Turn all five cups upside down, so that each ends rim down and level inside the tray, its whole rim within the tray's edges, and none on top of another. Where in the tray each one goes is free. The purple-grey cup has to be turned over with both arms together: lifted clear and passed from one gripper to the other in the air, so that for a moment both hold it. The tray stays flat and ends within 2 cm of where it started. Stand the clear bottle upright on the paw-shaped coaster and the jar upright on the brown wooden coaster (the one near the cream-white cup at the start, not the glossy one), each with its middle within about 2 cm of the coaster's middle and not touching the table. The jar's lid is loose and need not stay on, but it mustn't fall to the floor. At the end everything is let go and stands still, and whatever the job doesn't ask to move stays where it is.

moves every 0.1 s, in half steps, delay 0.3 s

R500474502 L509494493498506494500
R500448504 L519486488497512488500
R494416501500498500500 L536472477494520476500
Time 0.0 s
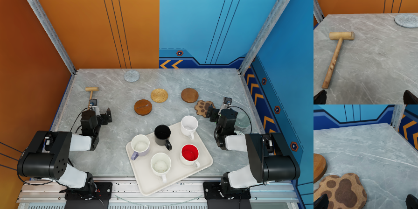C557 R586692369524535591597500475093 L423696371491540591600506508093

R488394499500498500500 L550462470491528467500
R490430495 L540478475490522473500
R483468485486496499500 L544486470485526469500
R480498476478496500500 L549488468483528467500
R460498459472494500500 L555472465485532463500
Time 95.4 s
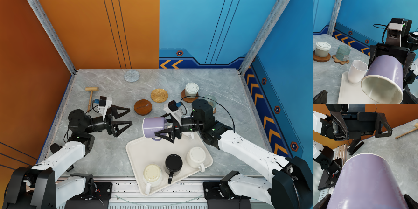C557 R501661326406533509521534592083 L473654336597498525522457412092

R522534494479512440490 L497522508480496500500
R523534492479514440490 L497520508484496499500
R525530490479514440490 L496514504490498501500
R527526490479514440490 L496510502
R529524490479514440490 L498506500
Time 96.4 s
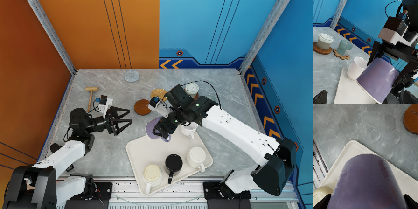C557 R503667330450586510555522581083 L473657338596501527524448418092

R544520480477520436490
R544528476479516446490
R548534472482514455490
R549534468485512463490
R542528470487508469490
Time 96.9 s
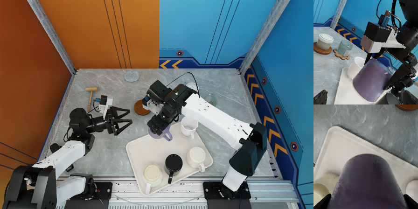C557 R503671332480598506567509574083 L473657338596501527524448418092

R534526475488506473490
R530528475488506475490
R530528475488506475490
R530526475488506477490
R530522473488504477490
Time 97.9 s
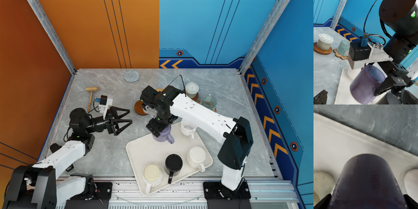C557 R505678332492600503571503570083 L473657338596501527524449418092

R528506474491502483490
R524504478491502487490
R519502484493502491490
R513500491496500494490
R508500495
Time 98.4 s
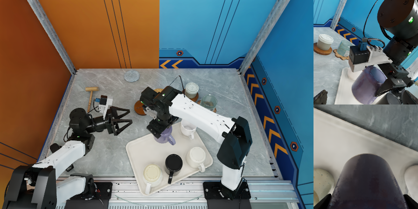C557 R507679330497600501572502570083 L473657338596501527524449417092

hold
hold
hold
hold
R500520502
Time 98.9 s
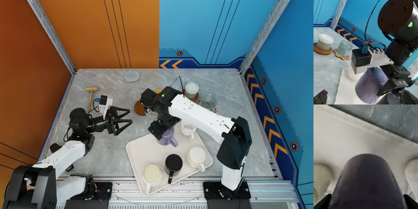C557 R508679328500600499572501569083 L473657338596501527524449417092

R498538504
R498568504
R497582506
R493570509
R489564511504500506490
R485562513507500507490
R489562511504500506490
R491560509
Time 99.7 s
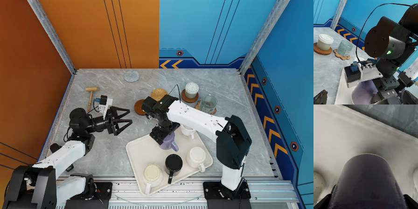C557 R510692327502600496572501569083 L473657338596501527524449417092

R491548509
R493538509504500506490
R495528508
R498528504
R496528504502500502514
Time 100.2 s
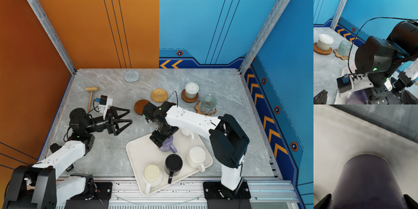C557 R509701328501600498572501569083 L473657338596501527524449417092

R496528504502500502510
R496526504502500502510
R500522502
R502520500
R504520498
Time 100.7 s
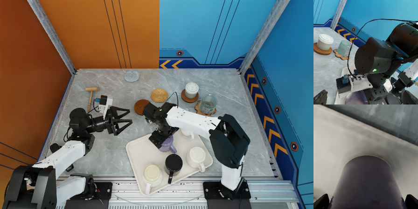C557 R509702328499600499572501569092 L473657338596501527524449417092

R504490498
R500458500
R504412504
R509376507
R527380508500496500500
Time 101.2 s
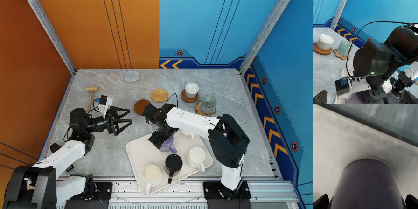C557 R509703328500600499572501569092 L473657338596501527524449417092

R549398504
R577422506496492498460
R589436511496490498460
R588442517498488502468
R563452507500488502489
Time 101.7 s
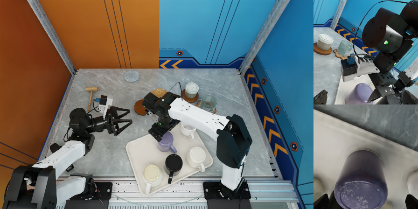C557 R512687332499600499572501569074 L473657338596501527524449417092

R552462502498486502494
R548468498498486502500
R546470498498486502500
R546470498500490502500
R538472495500490504500
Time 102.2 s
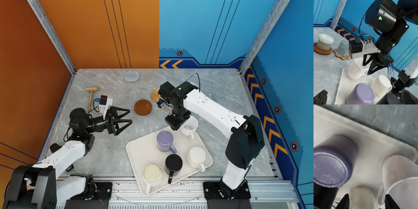C557 R525681337500600498570501572043 L473657338596501527524449417092

R529476492500490502500
R525476492498492502500
R523476492500492502500
R523476492500494504500
R524474494500494504500
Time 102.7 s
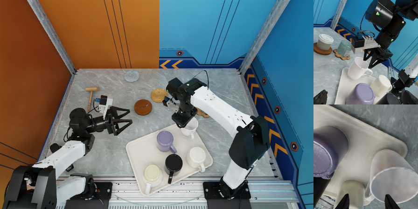C557 R531680339500600498567501574043 L473657338596501527524449417092

R519476492500494504500
R513478489
R507478487
R505478488
R505478488
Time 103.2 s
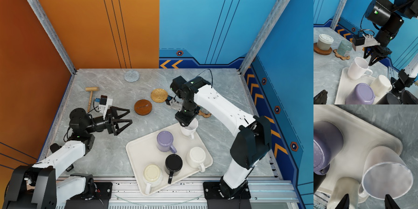C557 R534679340500600498566502575043 L473657338596501527524449417092

R505480490
R503488492
R500496496
hold
hold
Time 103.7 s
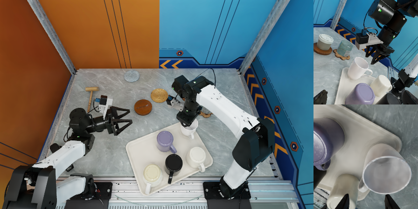C557 R535676338499600499565502576043 L473657338596501527524449417092

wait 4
R498516502
R496532502
R494558501
R490574503
R489576507
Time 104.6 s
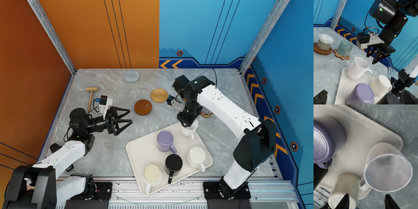C557 R535679337499600496565503576043 L473657338596501527524449417092

R487572513506502503500
R485560515508502503500
R485552513506502503500
R487540511506502503500
R489534509
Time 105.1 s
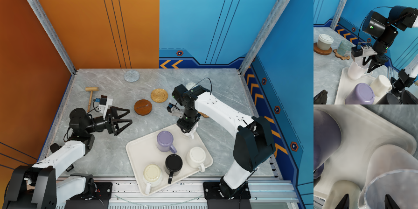C557 R536692337500600496565503576043 L473657338596501527524449417092

R491526507502502502460
R490518505502502500460
R492514503500502500480
R494514502500502498494
R494514502500502498494
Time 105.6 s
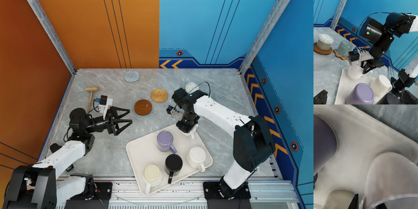C557 R535695337498600498565503576007 L473657338596501527524449417092

R494514502500502500494
R494488502 L502498496496502498500
R492462503 L501496492492502499500
R492432505 L503494488488504497500
R493406507504500502494 L502494482486506497500
R498392502 L504492480484506497500
R503416494 L504492482486506499500
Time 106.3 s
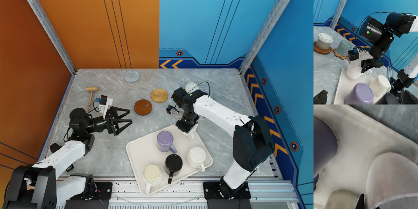C557 R534692338498600497566503575007 L473657337596501527523446419092

R507414483500500502494 L504492482486506499500
R504408480501500506494 L504492482484508497500
R502400482503500508494 L506490481484508497500
R496406480505500518494 L506486477482510496500
R494422474506498524494 L508482473480510496500
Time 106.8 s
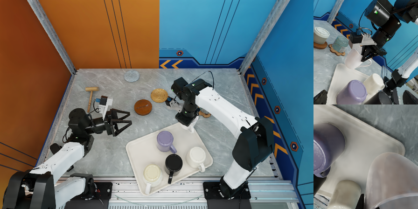C557 R533678339496600498566504575007 L473657335597502524521439424092

R487436463505498536494 L508480471478510496500
R479440460508496547494 L507480469476512496500
R474446458509496555494 L507480469474512496500
R465448463509494559494 L510480471474512496500
R453448472511494563494 L510476471474512496500
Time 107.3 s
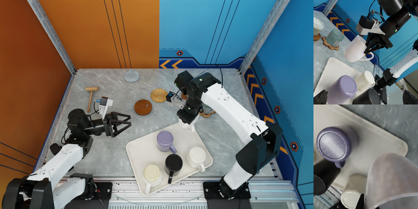C557 R531668334483598498565513575007 L473656331598503520516429432092

R448448476514492567494 L510474471476514496500
R446444476516492569494 L508472471476514496500
R446440478518492571494 L509472469476514496500
R442434479518492573494 L509472469476514496500
R442430481518494573494 L509472469475512494500
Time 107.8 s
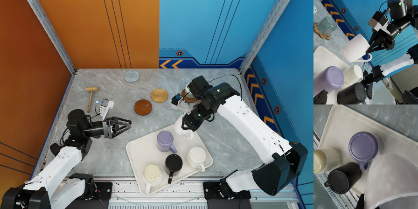C557 R527664324451587497557534575007 L474655326599504514510416446092

R440426481518494575494 L507472469477512494500
R440422481518494577494 L507472469477512494500
R442418481518494577494 L509474469480512496500
R442412483521494579494 L509478469480512496500
R442408483521492579494 L510482473484512497500
